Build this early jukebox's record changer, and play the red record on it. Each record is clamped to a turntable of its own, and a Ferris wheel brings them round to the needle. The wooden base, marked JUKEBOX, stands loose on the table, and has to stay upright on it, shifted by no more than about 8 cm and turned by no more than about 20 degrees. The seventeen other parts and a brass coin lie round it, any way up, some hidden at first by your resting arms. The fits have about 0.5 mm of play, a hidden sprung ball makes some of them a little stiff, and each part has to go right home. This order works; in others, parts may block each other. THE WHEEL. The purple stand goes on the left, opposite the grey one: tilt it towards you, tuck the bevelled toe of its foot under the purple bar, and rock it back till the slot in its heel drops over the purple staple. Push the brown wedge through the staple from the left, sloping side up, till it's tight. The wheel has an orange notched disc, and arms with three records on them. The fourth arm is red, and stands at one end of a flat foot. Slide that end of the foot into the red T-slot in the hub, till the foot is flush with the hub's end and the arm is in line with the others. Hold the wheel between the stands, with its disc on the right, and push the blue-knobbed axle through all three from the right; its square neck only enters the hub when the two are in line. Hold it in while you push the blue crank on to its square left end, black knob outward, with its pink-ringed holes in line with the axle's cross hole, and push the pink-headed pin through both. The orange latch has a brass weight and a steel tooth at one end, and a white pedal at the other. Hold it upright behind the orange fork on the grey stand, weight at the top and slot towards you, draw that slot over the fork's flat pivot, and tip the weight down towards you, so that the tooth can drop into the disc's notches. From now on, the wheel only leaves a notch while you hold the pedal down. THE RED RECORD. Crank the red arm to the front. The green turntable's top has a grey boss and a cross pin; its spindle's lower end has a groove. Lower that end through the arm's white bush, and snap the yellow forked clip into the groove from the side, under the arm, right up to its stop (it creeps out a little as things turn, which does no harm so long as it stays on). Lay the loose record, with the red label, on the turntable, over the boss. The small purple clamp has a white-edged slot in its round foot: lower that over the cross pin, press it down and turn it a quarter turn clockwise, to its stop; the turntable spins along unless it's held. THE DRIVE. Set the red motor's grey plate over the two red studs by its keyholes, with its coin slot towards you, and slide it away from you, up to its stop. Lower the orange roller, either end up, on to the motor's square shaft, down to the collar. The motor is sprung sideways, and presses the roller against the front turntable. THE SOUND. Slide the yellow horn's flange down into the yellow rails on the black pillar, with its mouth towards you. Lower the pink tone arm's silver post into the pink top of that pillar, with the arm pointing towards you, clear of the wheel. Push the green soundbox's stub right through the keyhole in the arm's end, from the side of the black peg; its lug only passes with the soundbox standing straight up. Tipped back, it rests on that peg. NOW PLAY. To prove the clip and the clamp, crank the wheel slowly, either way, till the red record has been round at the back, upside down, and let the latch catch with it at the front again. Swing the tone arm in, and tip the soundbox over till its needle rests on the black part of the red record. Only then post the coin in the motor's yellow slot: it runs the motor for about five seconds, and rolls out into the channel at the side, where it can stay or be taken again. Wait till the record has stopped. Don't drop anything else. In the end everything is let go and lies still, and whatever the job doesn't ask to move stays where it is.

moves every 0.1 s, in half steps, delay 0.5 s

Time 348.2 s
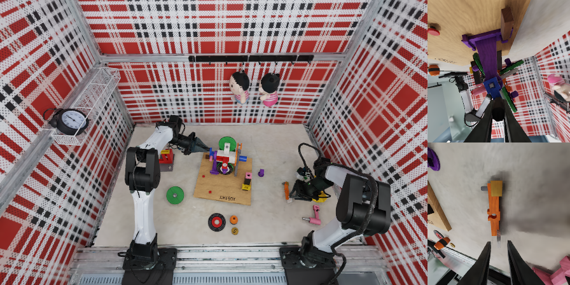C551 R593715337463593504591537484029 L492684386587549497518474595017

R490506510 L495500503
R491502508 L495500503
R491500505 L495500503
R491500505 L495500503
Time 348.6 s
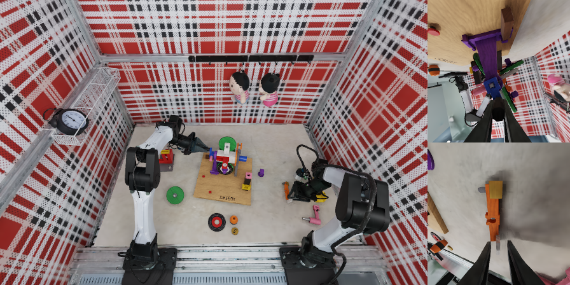C551 R592718337463593504592537485029 L492684386587549497518474595017

R491500505 L495500503
R492500504 L496500505
R495500503 L495500503
L495500503
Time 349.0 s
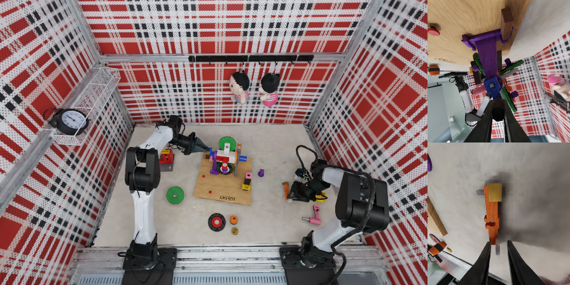C551 R592719338464593505592537484029 L492684386587549497518474595017

L495500503
R499498502500500500471 L495500503
R500500500500500500471 L496500505
R508502499499500494488 L495500503
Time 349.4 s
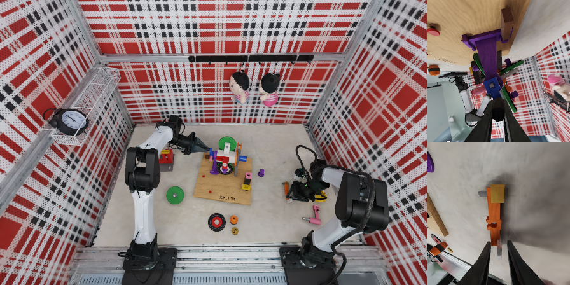C551 R591719338463593506591538484029 L492684386587549497518474595017

R510504498498500493495 L495500503
R510504498498500493495 L496500505
R510504498498500493495 L495500503
R507502498 L495500503
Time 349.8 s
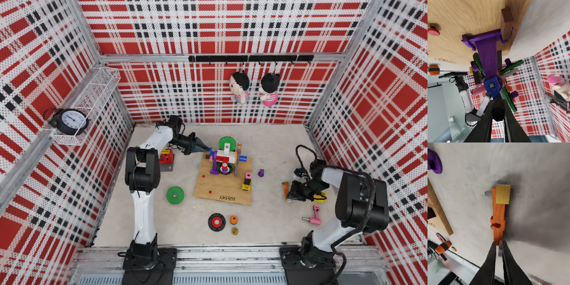C551 R590718338460591507590541484009 L492684386587549497518474595017

R507502498 L496500505
R507502498 L496500505
R507502498 L495500503
R507502498 L495500503
R507502498 L495500503
R507502498 L496500505
R507502498 L496500505
R507498498 L495500503
R507494498 L495500503
R507486498 L496500505
R507478498 L496500505
R506470499500500497495 L496500505
R500462503 L496500505
R486456517512494505495 L495500503
R475452536522490511495 L496500505
R459448557536482516495 L496500505
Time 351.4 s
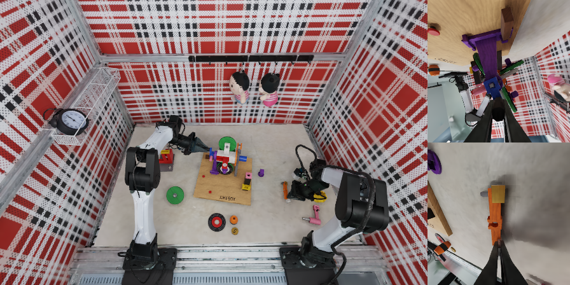C551 R590718338461592507590540484006 L492684386587549497518474595017

R446448572545478521495 L496500505
R436444584554474526495 L495500503
R431440590558472527495 L496500505
R430438595562470528495 L496500505
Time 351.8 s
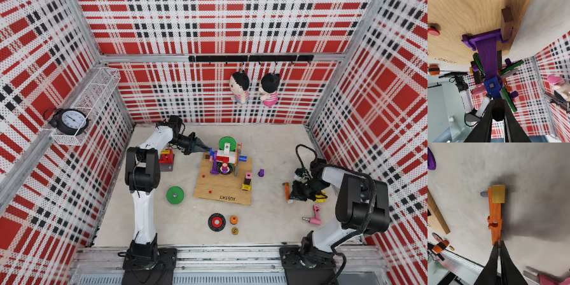C551 R591717337464593504592536484006 L492684386587549497518474595017

R428436596564468529495 L496500505
R428434596564468529495 L496500505
R428434594564468529495 L496500505
R426434592563466531495 L495500503
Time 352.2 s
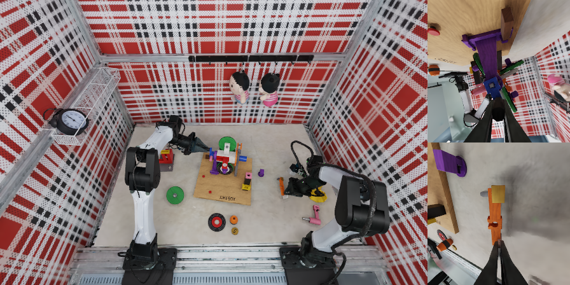C551 R584714344457589513590543500006 L492684386587549497518474595017

R426438592563466531495 L496500505
R426436589563464531495 L496500505
R426430592564464529495 L496500505
R427424595565464531495 L495500503
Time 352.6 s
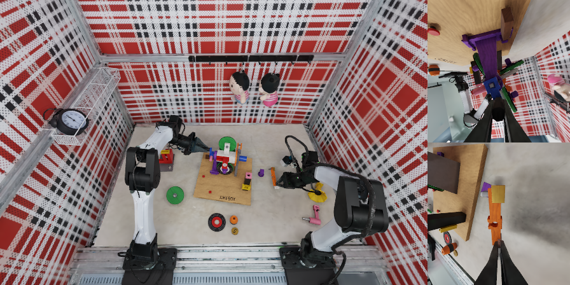C551 R576710353449582526586548519006 L492684386587549497518474595017

R427420595568464530495 L496500505
R430416595567464532495 L496500505
R431412593567466532495 L496500505
R447418573555472527495 L496500505
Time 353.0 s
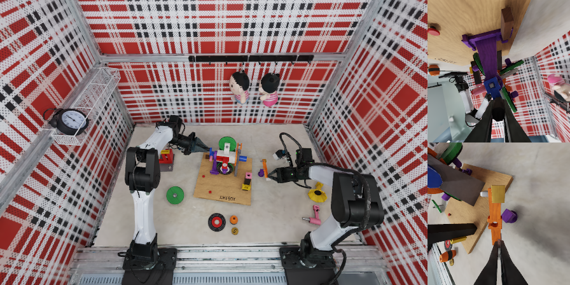C551 R567708364436569535576549542006 L492684386587549497518474595017

R448416569554472529495 L495500503
R447414570554472532495 L496500505
R454424558545474527495 L496500505
R452424551548472527495 L496500505
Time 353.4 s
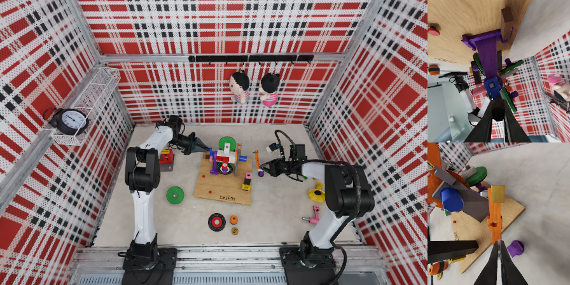C551 R559705375427555539566546559006 L492684386587549497518474595017

R449420546551468526495 L496500505
R457428540545472524495 L496500505
R455432530546468523495 L496500505
R457434521546468523495 L496500505
